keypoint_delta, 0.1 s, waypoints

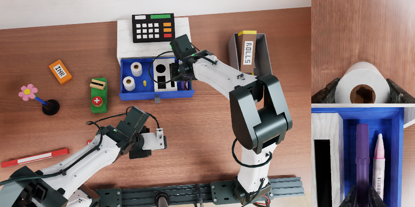R 105 745 381, -2 94 35, 100 1 5, 11. L -25 749 101, 41 91 3, 9 0 -100, 43. Camera 786, 0 95 32, 100 0 0

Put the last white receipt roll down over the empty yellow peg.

R501500501490500498507501499 L502449529487504569482504479
